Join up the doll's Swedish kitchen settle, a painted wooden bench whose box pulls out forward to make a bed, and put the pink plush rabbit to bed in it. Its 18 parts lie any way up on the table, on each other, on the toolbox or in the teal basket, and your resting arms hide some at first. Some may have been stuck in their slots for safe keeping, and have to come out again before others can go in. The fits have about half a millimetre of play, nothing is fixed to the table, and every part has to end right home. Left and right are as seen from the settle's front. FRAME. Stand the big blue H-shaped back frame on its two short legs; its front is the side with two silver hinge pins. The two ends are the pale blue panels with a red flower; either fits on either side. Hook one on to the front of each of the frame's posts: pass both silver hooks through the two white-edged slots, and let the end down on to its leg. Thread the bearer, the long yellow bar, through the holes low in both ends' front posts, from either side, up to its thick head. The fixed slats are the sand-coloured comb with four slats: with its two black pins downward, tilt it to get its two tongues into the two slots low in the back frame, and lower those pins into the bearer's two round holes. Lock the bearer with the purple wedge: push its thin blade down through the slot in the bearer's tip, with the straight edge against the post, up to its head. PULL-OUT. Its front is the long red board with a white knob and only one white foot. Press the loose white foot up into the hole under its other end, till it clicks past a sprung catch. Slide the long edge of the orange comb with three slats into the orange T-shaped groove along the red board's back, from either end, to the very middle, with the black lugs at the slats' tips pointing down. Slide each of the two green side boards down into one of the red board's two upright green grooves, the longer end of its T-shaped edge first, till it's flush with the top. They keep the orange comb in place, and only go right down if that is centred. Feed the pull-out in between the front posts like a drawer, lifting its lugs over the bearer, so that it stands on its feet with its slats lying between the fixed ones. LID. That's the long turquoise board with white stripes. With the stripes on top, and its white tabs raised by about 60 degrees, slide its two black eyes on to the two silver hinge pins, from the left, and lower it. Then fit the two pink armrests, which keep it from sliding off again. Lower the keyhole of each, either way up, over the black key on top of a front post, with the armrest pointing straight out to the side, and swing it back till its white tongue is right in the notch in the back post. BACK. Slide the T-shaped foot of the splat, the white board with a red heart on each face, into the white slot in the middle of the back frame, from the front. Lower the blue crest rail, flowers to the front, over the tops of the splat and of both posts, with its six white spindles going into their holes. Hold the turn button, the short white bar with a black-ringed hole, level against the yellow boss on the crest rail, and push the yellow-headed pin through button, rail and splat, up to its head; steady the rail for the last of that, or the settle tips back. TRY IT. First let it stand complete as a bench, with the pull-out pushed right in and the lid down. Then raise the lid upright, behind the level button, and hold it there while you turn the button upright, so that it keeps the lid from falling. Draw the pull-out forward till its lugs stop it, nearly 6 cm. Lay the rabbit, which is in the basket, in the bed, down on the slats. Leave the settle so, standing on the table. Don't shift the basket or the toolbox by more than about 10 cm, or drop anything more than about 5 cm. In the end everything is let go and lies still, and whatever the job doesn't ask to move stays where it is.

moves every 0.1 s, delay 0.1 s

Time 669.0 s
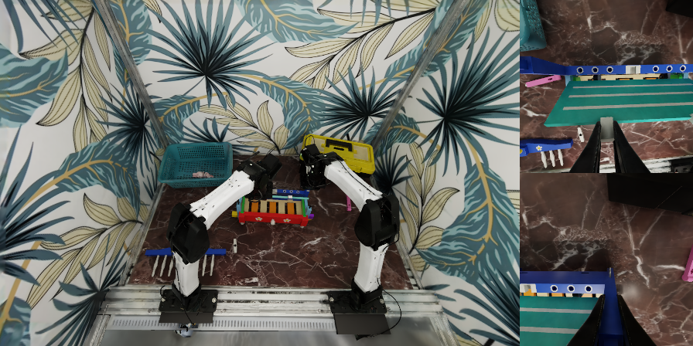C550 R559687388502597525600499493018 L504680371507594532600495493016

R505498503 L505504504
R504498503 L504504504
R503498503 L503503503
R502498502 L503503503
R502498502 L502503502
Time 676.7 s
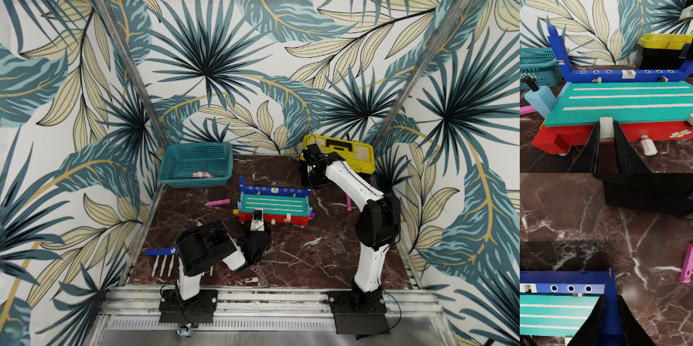C550 R560686389503596527600499493018 L505700363513519597599494488025

L494509499497499505500
R501501498 L494511498496499506500
R501501498 L494511498496499506500
R501501498 L494512498496499506500
R501501498 L494512498496499506500
R501501498 L494512498496499506500
R501501498 L494512498496499506500
R500501498 L494512498496499507500
R501501498 L494512498496499507500
R501501498 L494512498496499507500
R501501498 L494512498496499507500
R500501498 L494512496496499507500
R501501498 L493511494496499507500
R501501498 L493510490496499507500
R501501498 L492510486496499507500
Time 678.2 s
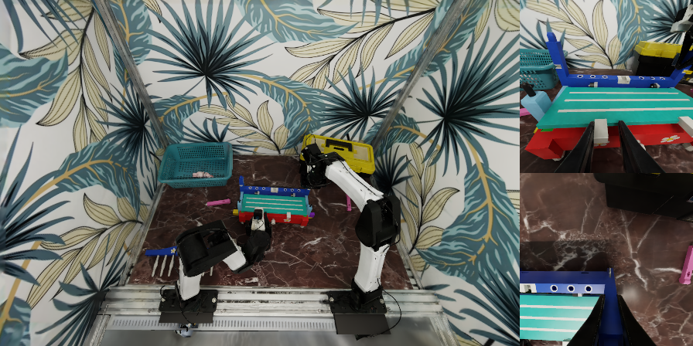C550 R559686390503596528600499493018 L506698363514517598599491487033

R501501498 L491508479496499507500
R501501498 L490509474495500508500
R501501498498502501490 L490513476494500510500
R503501500498505501490 L489516478494500512500
R504501501499506501490 L488519480493500513500
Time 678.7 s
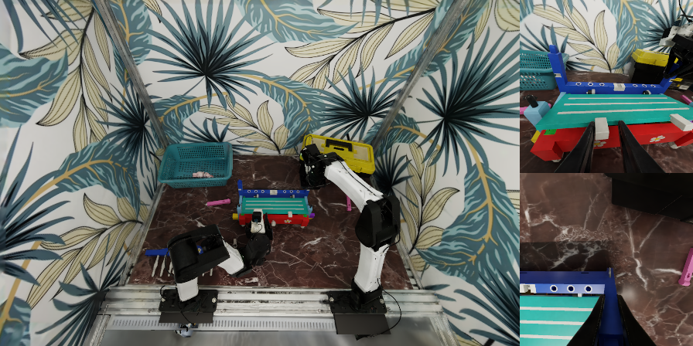C550 R558686388502596526600498499018 L507693358515514598598486487033

R505500503500507501490 L488520480493500513500
R505500504500506501490 L488520481493500513500
R504500504501506501490 L488521482493499514500
R504499505501506501490 L487522481493500514500
R504499506501505501490 L487521481494500514500
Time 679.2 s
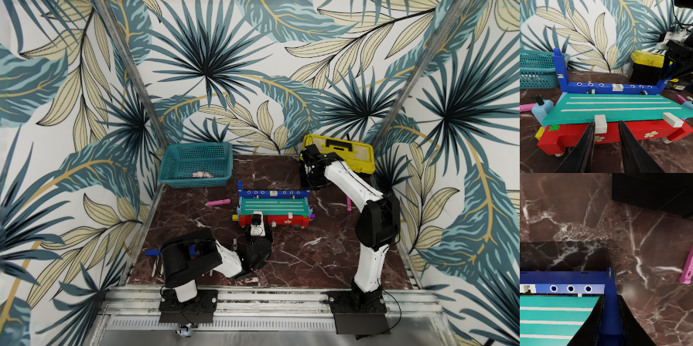C550 R558686387502597525600498498018 L507691355514514598598485488033

R504499506501505501490 L487522484494500514500
R503499506502504501490 L486524488494499515500
R502499508502503501490 L477527495494495517500
R501499508503502501490 L475527496495494518500
R501498508503502501490 L475526497495494517500
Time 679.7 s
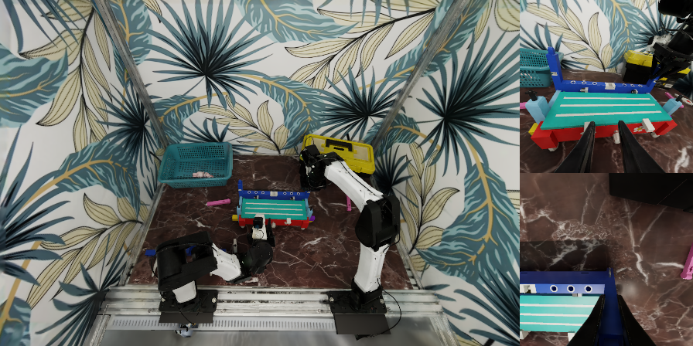C550 R559687386502597522600499496018 L510690351520514597597482483033

R500498507503501500490 L476526497495494517500
R500498507503501500490 L478525497495495516500
R500498506 L481520498496495514500
R500498506 L486516498497496512500
R500498506 L491511499497498509500
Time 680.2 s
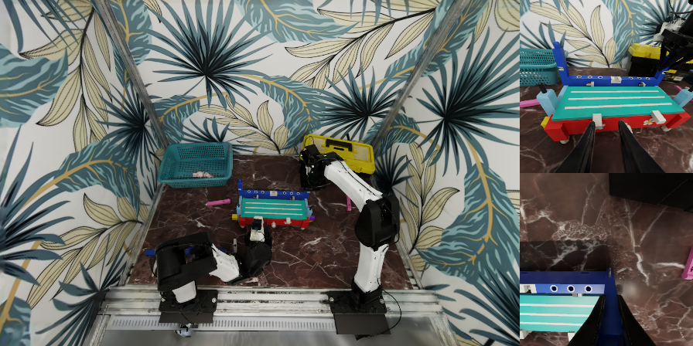C550 R558687387502597522600499495018 L506694350516518597598490485033

R500498505 L494508499498499507500
R500498505 L497506499498500504500
R500498504 L498504499
R500498504 L500502500
R500498503
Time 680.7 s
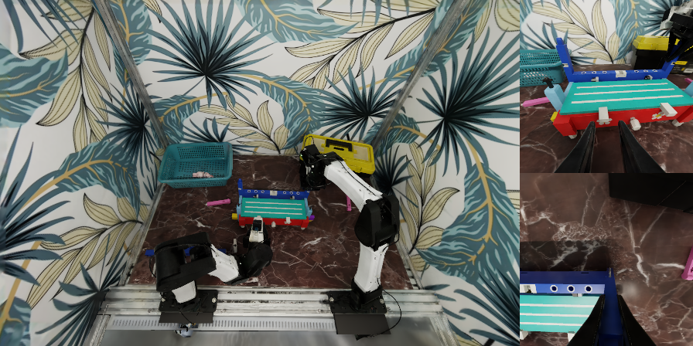C550 R558687387502597523600499495018 L504697350514521597599497487033

R500499503
R500499502
hold
hold
hold
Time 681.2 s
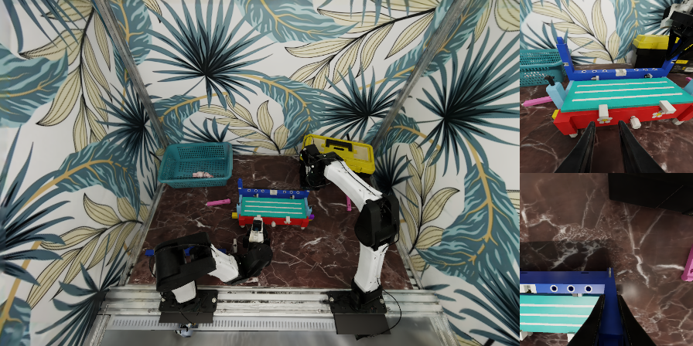C550 R558687388503597524600499494018 L504697350514522597599497487033

hold
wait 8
R500500499500500500517
R500500499500500500517
R500500499499499500515
R503504489495497499500
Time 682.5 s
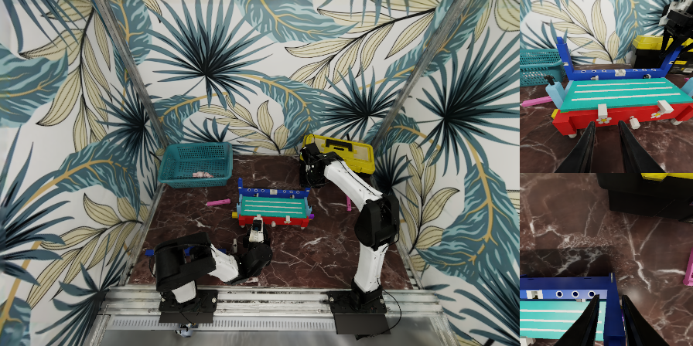C550 R558685391502595530600501492033 L504697350514521597599496486033

R504507484492496498500
R504508484492496498500
R504507485493497498500
R502506488494497499500
R501505491496498499500
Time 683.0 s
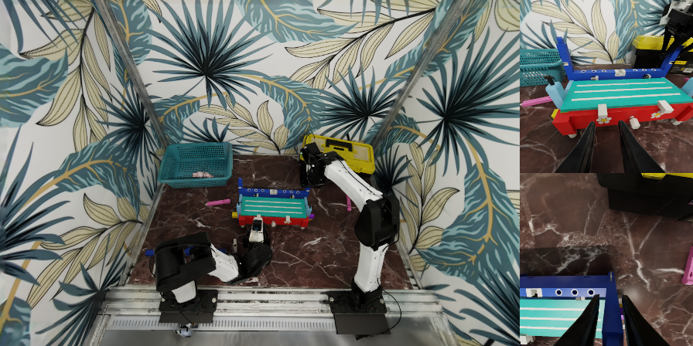C550 R558685390502596528600500493033 L504697350514521597599496486033

R501504494497499499500
R501503497
hold
hold
hold
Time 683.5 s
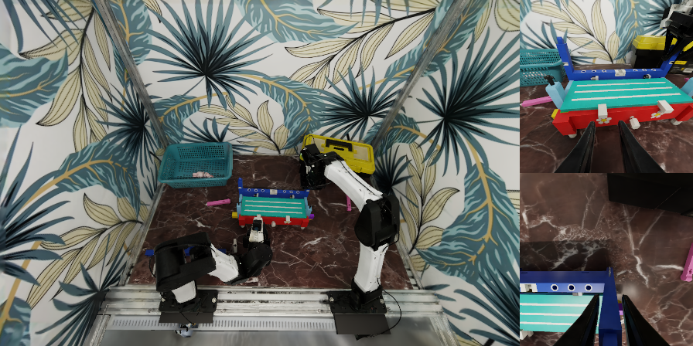C550 R559686388503597525600499494033 L504697350514521597599496486033

hold
R499494499 L493490509500494499506
R499488498 L486480518501489498506
R499482497 L481473524500485498500
R498476497 L477474524499483500500
R498472497503501501500 L474478523498482502500
R499473496 L473482521497483504500
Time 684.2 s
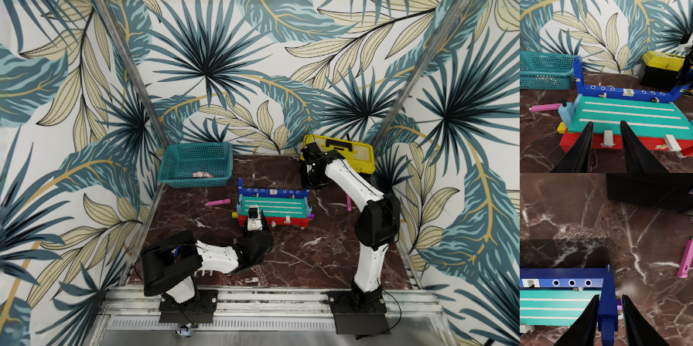C550 R559684387503597523600498494033 L500685359502519598599487500038

R504459500508501503505 L469479526496481503500
R509446505514502505505 L465475530495478501500
R514434509519502507500 L462472536495477498500
R516428512523503507500 L460475537493477497500
R518434515523502507500 L461488533491480497500
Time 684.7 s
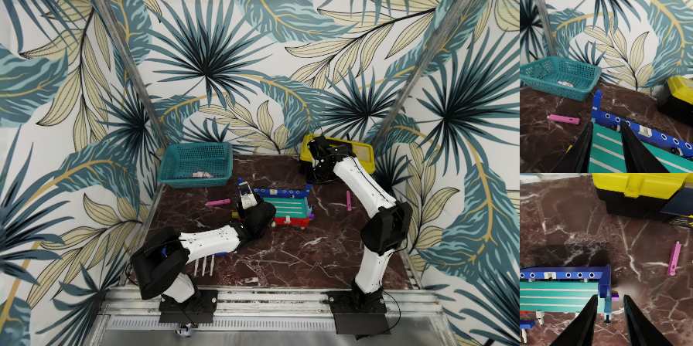C550 R562670386500595532600502493038 L490670374478521595594479527038

R517442516523502506500 L466500530489483497500
R514453516520501505500 L475514522487488499500
R518460518522501504500 L477522522485489496500
R523466519524501504500 L476522524485489492500
R518475517520501503500 L482520517487492493500
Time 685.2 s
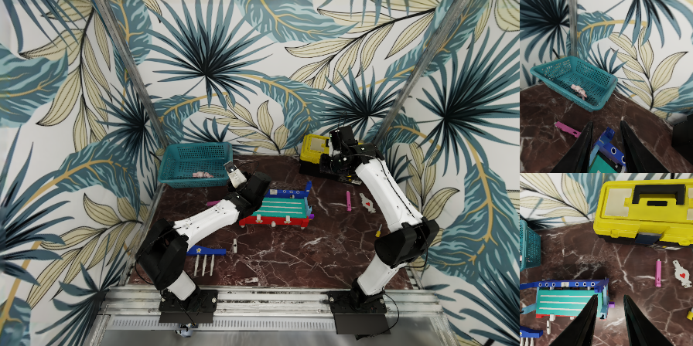C550 R571653389497584554599510490038 L477663388460530587583471548038

R522482520522502502500 L482524513487492492500
R525489523524502501500 L483527511486492492500
R525494520522502500500 L487526511487493493500
R528494519523502499500 L483525509487492492500
R526493518525502498500 L484525505487492492500
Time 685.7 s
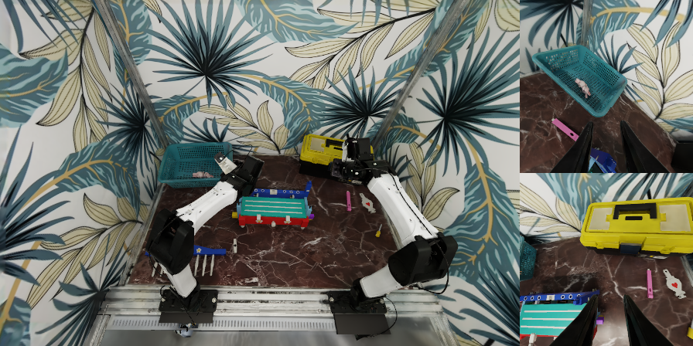C550 R583657390500575567599511487038 L470665397455544578571464561038

R529498514525502497500 L484524506487492491500
R529500511524502497500 L483525504487491491500
R528500509523502496500 L483527502487491491500
R526499506523502496500 L483527500486491491500
R522501504521501496500 L485528498486491491500
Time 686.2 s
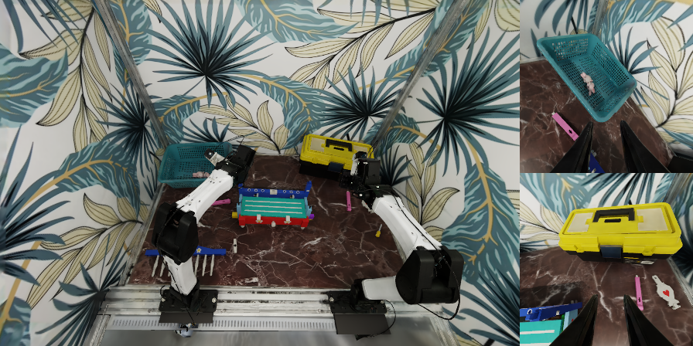C550 R596669387507563577598509484038 L463668401454556569557459572038

R520503502519501496500 L486528497486491490500
R518505501517501496500 L487529495486491490500
R515508500515501496500 L489531494486491490500
R514510499513501496500 L490531492486491490500
R513511498512501496500 L491532491486491490500
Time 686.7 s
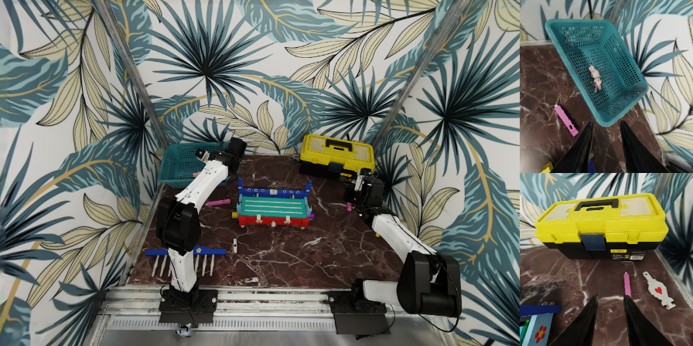C550 R604682382513557581598506481038 L457672403456569558541458581038

R512512498511501496500 L494533490486491489500
R511514497510501496500 L495534489486491489500
R510516497509501497500 L497534488486491489500
R509521496507501497500 L500536487485492489500
R508524496505501498500 L502536486485492488500
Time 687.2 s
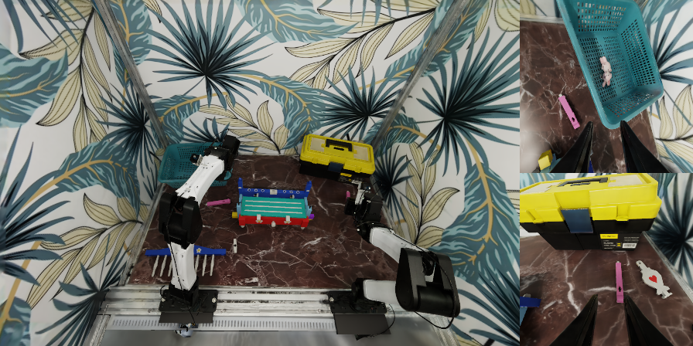C550 R608696375517555582598502478038 L454679403462580546525461589038

R507524496505500498500 L503536485485492488500
R507523495505500498500 L504537484485492488500
R507524494504500498500 L506537484485492488500
R506523495504500497500 L508537483485492488500
R504509502506500498500 L512541481483492486500
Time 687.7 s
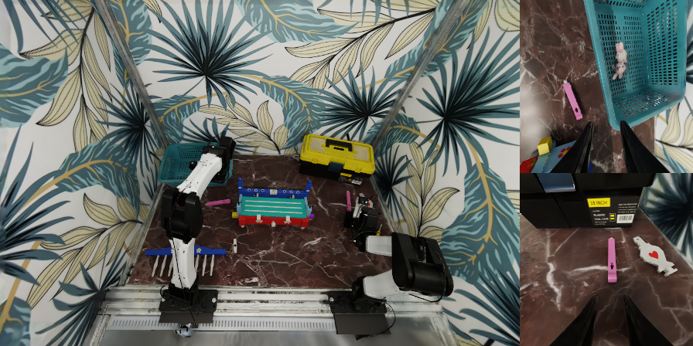C550 R611712368519559578597500476038 L455687401473590535509466594038

R502495507508500498500 L515544479482491484500
R502485512510500498500 L518546478481491483500
R502487511508500499500 L519543478482491484500
R501491508506500499500 L518539478483492486500
R501494506504500499500 L515534478484494489500
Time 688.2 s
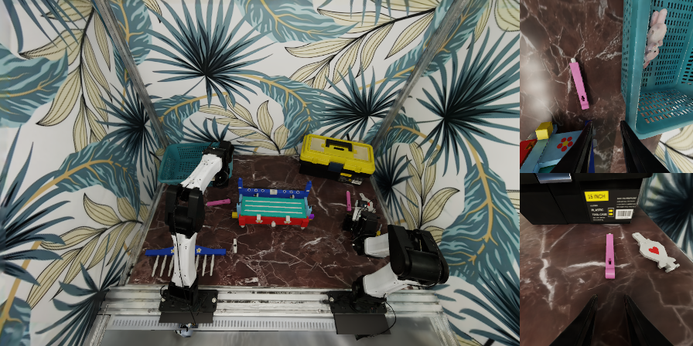C550 R611714367520557580597500476038 L461698398489597521494478597038

R501496504 L512531478485495491500
R500497503 L509530478485496493500
R500499502 L507529478486497495500
L506528479486497496500
L505528479486498497500
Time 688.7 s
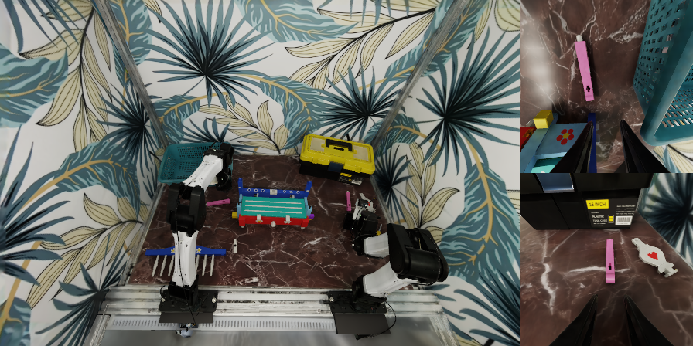C550 R611713369520554582597500476038 L465702396500599515487485598038

L505527480487498497500
L504526480487498497500
L502523481488498498500
L501522482489499499500
L499521483489499501500
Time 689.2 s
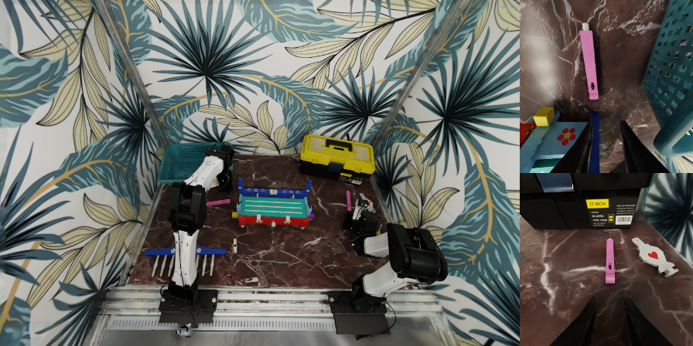C550 R611713369520554582597500476038 L467705395504599511484490598038

L498520483490499501500
L498519484490500501500
L498519484490500502500
L498516485491500502500
L498511487493500501500
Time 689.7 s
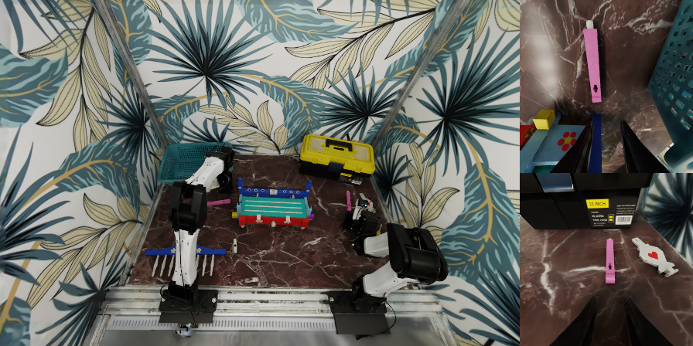C550 R611713369520554582597500476038 L467708394504600507484494598038

L499504491496500501500
L500500496
hold
hold
hold
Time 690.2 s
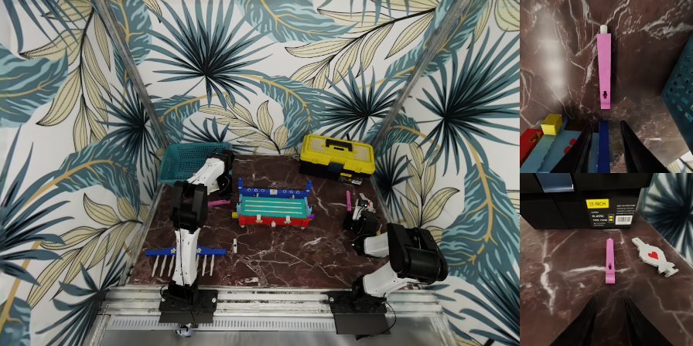C550 R611713369520554582597500476038 L467710391503600502484499599038

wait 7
L501508500
L502516500
L503521500
L502515503
L502514505
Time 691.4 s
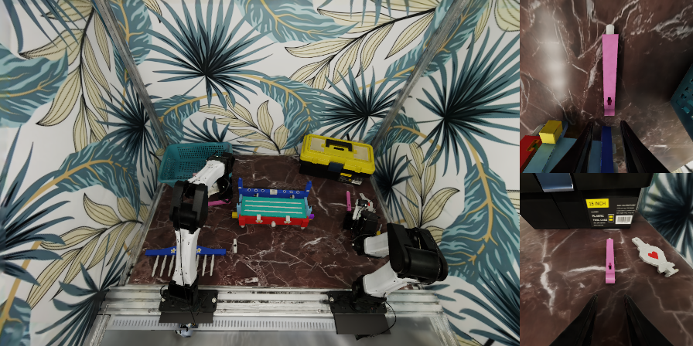C550 R611713369520554582597500476038 L467714389503600501483500599038

L502514505
L502515504
L502515503
L502514503
L502511503
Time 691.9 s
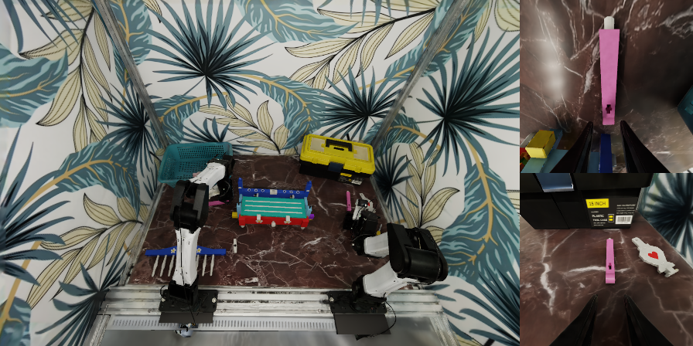C550 R611713369520554582597500476038 L467718390503600502483499599038

L502511503
L502512503
L502511502
L502508502
L502506502
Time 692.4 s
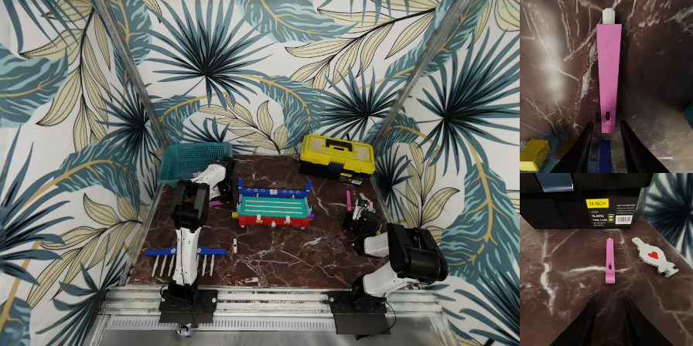C550 R611713369520554582597500476038 L467721390503600502483499599038

L501504502
L501504501
L501505501
L501504501
L501503500
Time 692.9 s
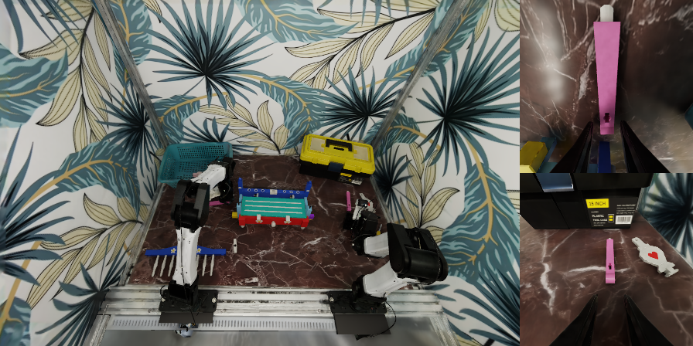C550 R611713369520554582597500476038 L467721390504600502483498599038

hold
hold
L501500500500501500462
L501499500500501500462
L501500500500501500485
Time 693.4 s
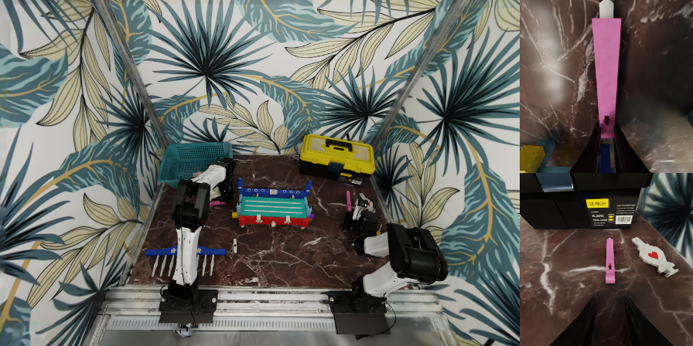C550 R611713369520554582597500476038 L467722390504600502483498599016

L501500500500501500486
L500499500500501500486
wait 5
L500491500
L500482500
L500474500
L500467501
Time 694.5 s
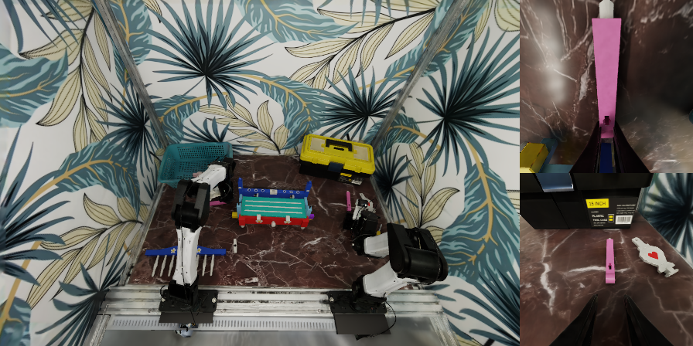C550 R611713369520554582597500476038 L467721390503600501484499599016

L488456498501507501490
L477446494501514502490
L469438490502520502490
L464434489503523503490
L464438487503525503490
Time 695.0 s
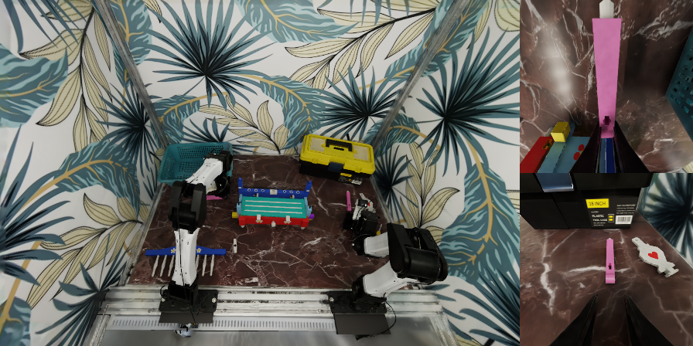C550 R611713369520554582597500476038 L463709389503600500498500600015

L467444485502527504490
L469450484501528505490
L469452484501528505490
L470454484501528505490
L471456484501528505490
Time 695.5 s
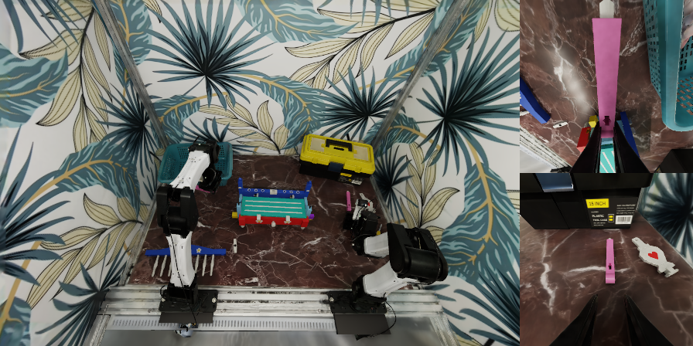C550 R611713369520554582597500476038 L453693385502600500530500595015

L473459485501528505490
L475462485501528504490
L477465486502528504490
L478467486502528504490
L479470489503528504490
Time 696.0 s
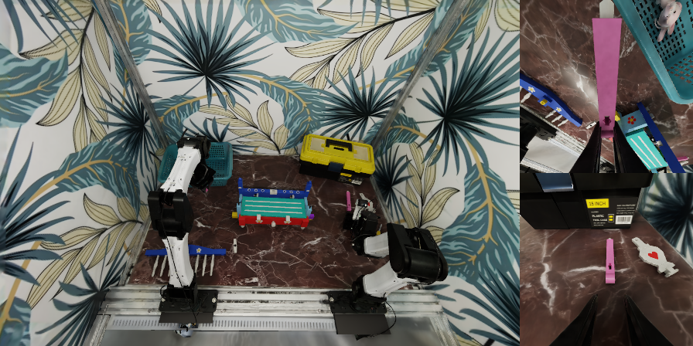C550 R611713369520554582597500476038 L446684380499600497561503579015

L480472492504528503490
L481475494504527503490
L482476496504527503490
L483478497505527503490
L484480496504528503490
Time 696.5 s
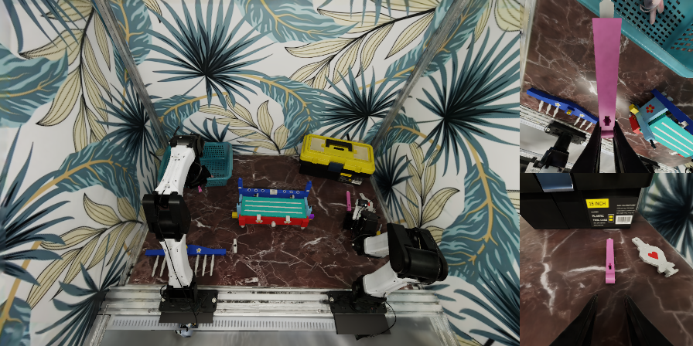C550 R611713369520554582597500476038 L442680378498600496584504554015

L484482495504527503490
L485484493503527503490
L486486492502527503490
L486488491501527503490
L486489491501527502490
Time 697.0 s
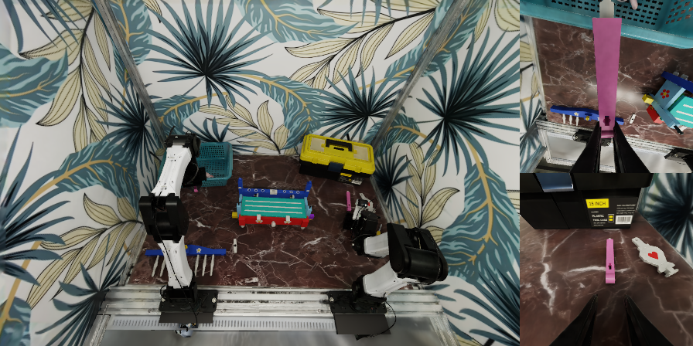C550 R611713369520554582597500476038 L438679376497600496597504522015

L486490492501527502490
L487490493502527502490
L488491494502527502490
L489492496503527502490
L489494499503527501490
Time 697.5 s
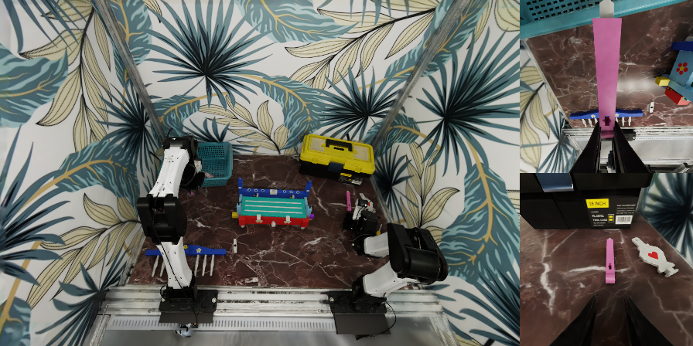C550 R611713369520554582597500476038 L436680373496600493599503488016

L490497501504527501490
L491499502504527501490
L493503504505527500490
L496505507505527500490
L498510510506527500490
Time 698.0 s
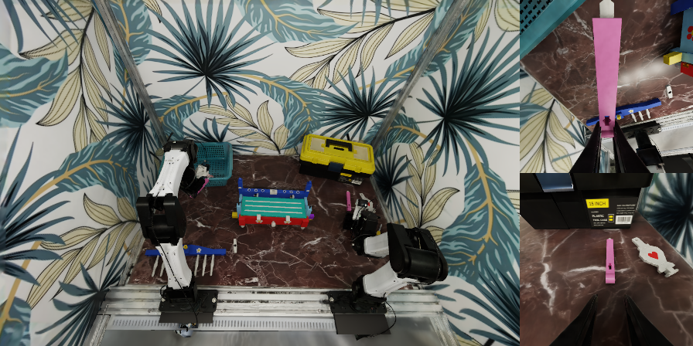C550 R611713369520554582597500476038 L435684372495599490589500455016

L499515512506527499490
L503522515506526499490
L505527518507525498490
L505522518507520499490
L508526519507517498490
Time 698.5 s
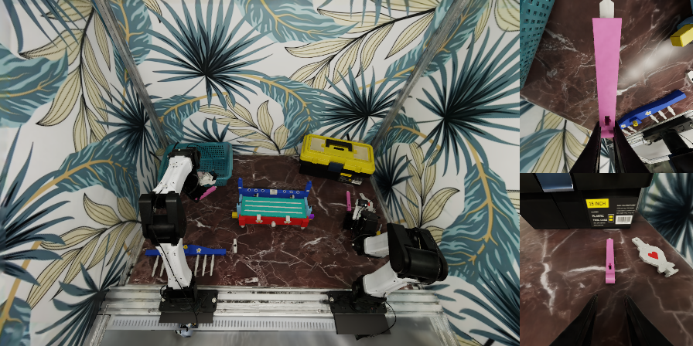C550 R611713369520554582597500476038 L435694373495599491571497430016

L510531521506515498490
L512536519505514498490
L510528517504510498490
L509522516505508497490
L507517516506506497490
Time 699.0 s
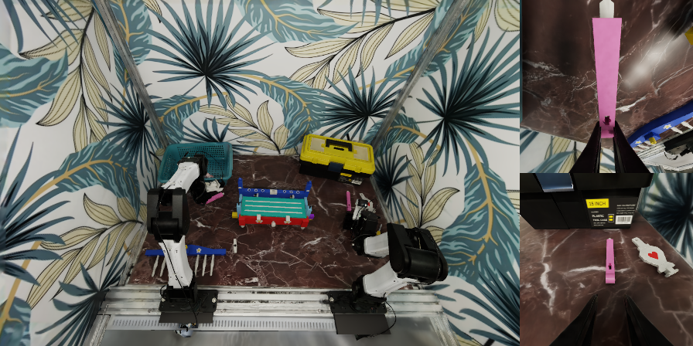C550 R611713369520554582597500476038 L439707377494600493557497418016

L508518513504505497490
L509518510503504497490
L508515510503503497490
L507512508503502497490
L506509508503502497490
